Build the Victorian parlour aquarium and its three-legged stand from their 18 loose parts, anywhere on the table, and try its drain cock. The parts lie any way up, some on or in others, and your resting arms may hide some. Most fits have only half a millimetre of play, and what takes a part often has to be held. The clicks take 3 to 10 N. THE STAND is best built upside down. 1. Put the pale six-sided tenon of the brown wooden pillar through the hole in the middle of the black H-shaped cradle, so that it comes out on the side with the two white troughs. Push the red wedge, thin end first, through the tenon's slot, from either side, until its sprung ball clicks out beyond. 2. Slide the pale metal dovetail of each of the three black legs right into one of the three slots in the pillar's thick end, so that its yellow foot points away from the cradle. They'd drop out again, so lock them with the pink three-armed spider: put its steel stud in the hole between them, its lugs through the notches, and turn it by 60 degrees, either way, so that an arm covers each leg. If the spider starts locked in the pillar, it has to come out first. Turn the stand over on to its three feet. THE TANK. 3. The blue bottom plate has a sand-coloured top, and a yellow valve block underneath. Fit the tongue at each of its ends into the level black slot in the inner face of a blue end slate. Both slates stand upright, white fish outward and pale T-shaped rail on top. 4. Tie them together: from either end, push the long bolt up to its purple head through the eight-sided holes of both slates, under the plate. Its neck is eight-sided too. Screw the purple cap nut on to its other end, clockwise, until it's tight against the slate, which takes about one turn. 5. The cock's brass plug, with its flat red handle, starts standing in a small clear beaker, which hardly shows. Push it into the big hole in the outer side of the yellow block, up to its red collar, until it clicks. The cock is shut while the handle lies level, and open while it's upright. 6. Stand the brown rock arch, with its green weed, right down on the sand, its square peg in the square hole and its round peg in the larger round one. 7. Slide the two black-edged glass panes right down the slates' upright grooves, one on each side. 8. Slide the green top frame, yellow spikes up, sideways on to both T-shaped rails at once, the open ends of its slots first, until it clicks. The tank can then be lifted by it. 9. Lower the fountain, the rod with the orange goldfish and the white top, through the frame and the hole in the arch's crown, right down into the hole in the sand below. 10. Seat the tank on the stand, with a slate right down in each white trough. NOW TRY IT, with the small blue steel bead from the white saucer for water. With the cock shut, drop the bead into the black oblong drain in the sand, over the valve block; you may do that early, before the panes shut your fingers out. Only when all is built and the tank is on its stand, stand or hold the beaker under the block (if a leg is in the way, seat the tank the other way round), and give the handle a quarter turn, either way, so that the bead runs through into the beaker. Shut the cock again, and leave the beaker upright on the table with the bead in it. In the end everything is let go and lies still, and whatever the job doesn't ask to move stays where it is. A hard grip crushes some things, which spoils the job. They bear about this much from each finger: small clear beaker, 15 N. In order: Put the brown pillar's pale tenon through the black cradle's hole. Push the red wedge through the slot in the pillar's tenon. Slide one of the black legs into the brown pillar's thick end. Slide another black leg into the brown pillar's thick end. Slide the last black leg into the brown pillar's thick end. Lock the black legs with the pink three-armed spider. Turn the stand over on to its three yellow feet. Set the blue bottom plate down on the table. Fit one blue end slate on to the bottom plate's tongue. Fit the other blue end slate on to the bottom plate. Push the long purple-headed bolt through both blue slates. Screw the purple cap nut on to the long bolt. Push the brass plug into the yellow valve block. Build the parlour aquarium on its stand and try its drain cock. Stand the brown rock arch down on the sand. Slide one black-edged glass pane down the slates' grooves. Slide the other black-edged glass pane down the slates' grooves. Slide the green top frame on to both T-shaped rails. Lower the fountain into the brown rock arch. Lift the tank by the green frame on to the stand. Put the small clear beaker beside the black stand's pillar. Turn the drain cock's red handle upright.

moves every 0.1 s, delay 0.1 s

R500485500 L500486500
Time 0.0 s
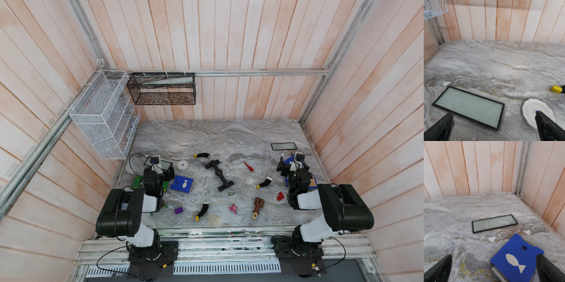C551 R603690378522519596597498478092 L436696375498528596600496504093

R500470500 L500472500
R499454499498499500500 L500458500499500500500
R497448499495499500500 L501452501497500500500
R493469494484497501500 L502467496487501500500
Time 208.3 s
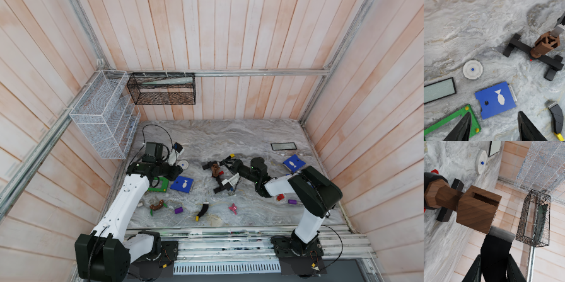C551 R515689372420520557466407486027 L461674356534579550583500444052

R499491500
R499489500503500502490
R500489501503500502490
R500489501503500502490
R500489501503500502490
R499489500503500502490
R499489501503500502490
R499489501503500502490
R500489501503500502490
R500489501503500502490
R500489501503500502490
R499489500503500502490
R499489500503499502490
R499489501503500502490
R500489501503500502490
R499489500503500502490
R500489501503500502490
R500489501503500502490
R500489501503500502490
R499489500503500502490
R499489500503500502490
R500489501503500502490
R500490501
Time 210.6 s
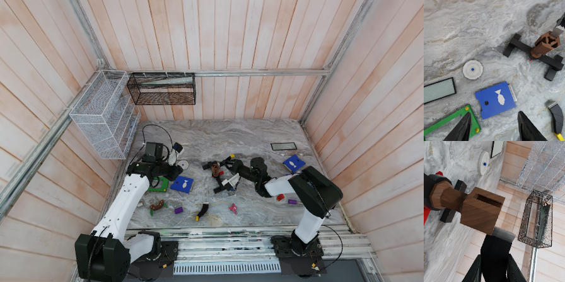C551 R515689372421521557466407487027 L461674356534579550583500444052

R500491501
R499491500
R499491501
R499491501
R500491501
R500491501
R500491501
R500491501
R499491501
R499491500
R499492500
R500494501
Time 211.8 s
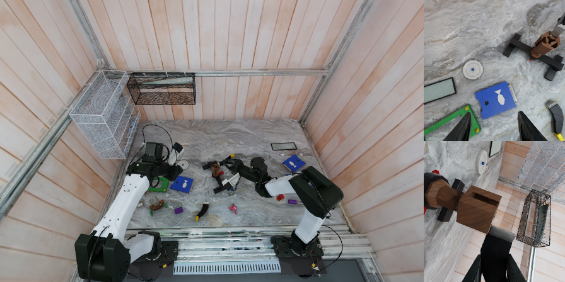C551 R515688372420520557467407486027 L461674356534579550583500444052

R500495501
R500496501
R499496500
R499497500
R499499500
R500500500
R500502500
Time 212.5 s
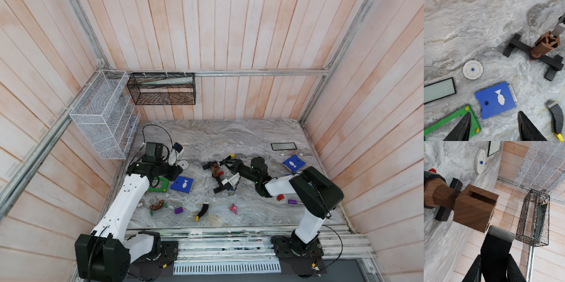C551 R515687372420519557467407485027 L461674356534579550583500444052

R500504500
R500505499
R500506499
R500507499
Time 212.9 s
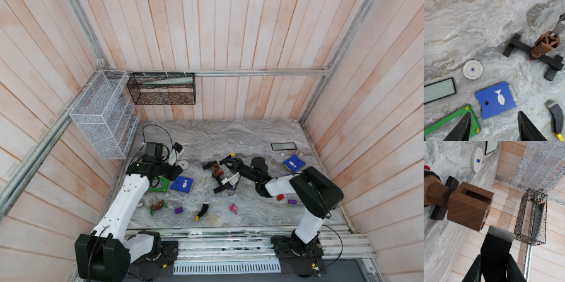C551 R515686372420517558468407483027 L461674356534579550583500444052

R500508499
R500508499
R500508499
R500508499
R500509498
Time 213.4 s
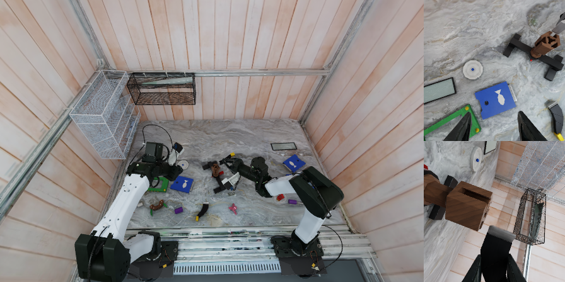C551 R515686372420516558468407483027 L461674356534579550583500444052

R500509499
R500509499
R500509498
R500509498
R500509499
R500509499
R500509499
R500508499
R500508499
R500509499
R500509499
R500508499
R500509499
R500509499
R500509499
R500509499
R500509499
R500509499
R500508499
R500505499
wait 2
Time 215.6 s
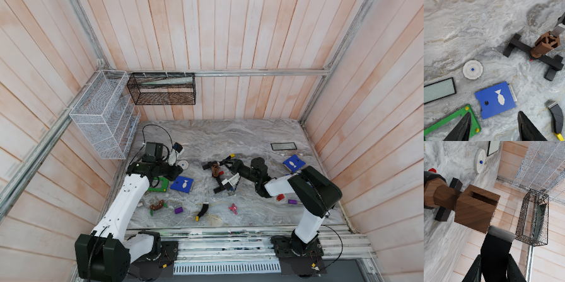C551 R515688372420518558468407484027 L461674356534579550583500444052

R500500498
R501500497500502500490
R499500497500503500490
R497498498500505500490
R497497500500504500490
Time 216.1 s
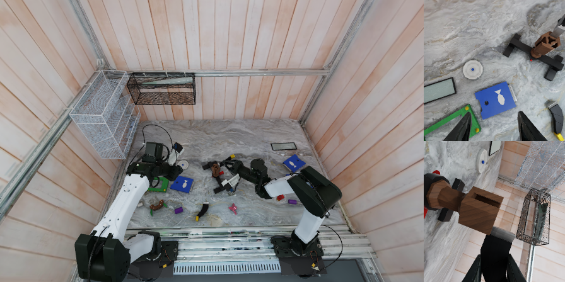C551 R515689371422519560467407486027 L461674356534579550583500444052

R497497502
R500497504500499500490
R501497505501497500490
R502497506501495500490
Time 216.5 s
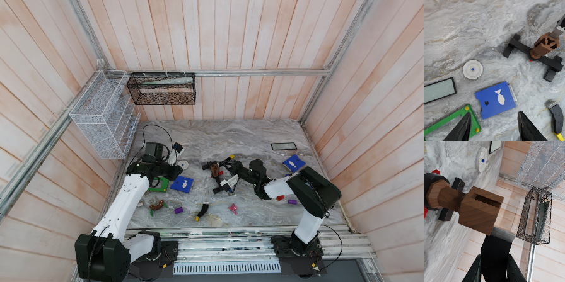C551 R515689371423519561467407486027 L461674356534579550583500444052

R502497505501493500490
R502496504501493500490
R502496501502493500490
R500496499502494499490
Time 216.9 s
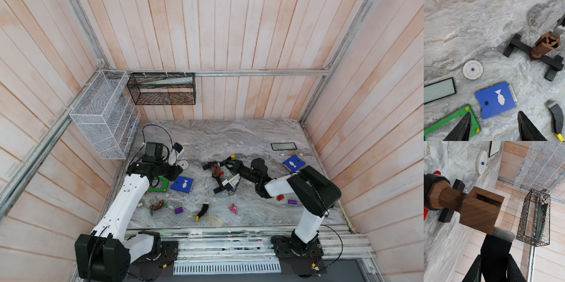C551 R516689372420518556468406485027 L461674356534579550583500444052

R498496498502495499490
R496496497501498499490
R494496497
R494496499501501499490
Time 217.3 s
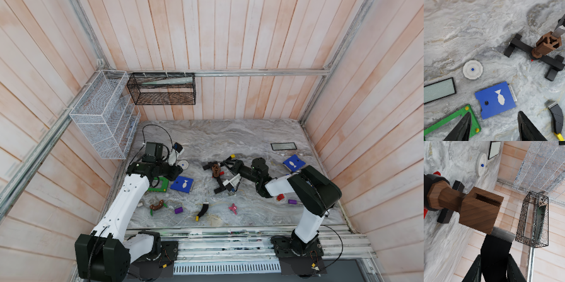C551 R516689371419518555468406484027 L461674356534579550583500444052

R494497501501503499490
R497496502
R500496503
R501496503
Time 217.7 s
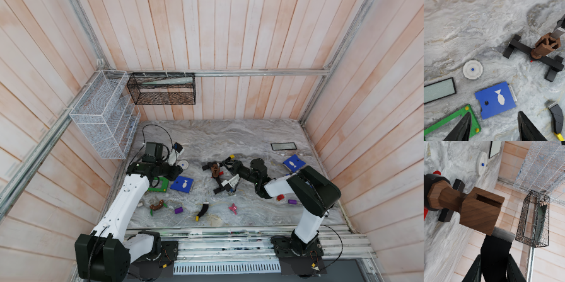C551 R515689371420519557467407484027 L461674356534579550583500444052

R501496503
R501496503
R500496502
R500496502
R500496502
R500496502
R500496502
R500496502
R500496502
R500496502
R500496502
R500496502
R500495502
R499494502
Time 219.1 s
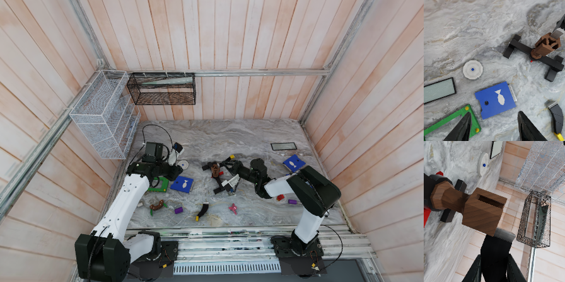C551 R515689371420520557467407485027 L461674356534579550583500444052

R499494502
R499495502
R499496502
R499498502
R499499502
R499499502
R499499502
R499499502
R499498502
R500499502
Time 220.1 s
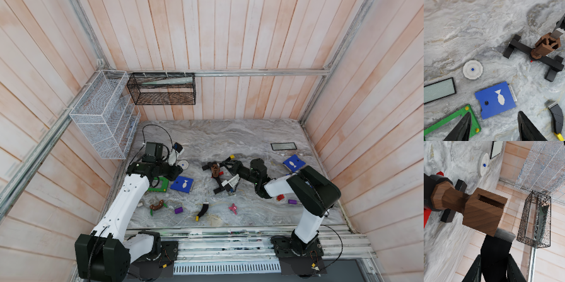C551 R515690371420520557467407485027 L461674356534579550583500444052

hold
hold
hold
hold
hold
